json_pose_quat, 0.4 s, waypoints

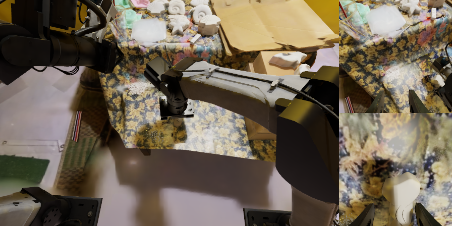R 314 -2 30, 14 3 -99, 15 -99 0, 55. L 376 161 236, 66 -24 -72, -35 -94 -1, 34. Camera 59 -9 551, 44 5 -90, 6 -100 -3
{"right": {"position": [0.314, -0.002, 0.030], "rotation": [0.008, -0.995, -0.074, -0.073], "gripper": 0.055}, "left": {"position": [0.376, 0.161, 0.236], "rotation": [0.065, 0.911, -0.167, 0.372], "gripper": 0.034}}

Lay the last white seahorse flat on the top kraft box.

{"right": {"position": [0.312, -0.010, 0.020], "rotation": [0.000, -0.995, -0.064, -0.079], "gripper": 0.056}}
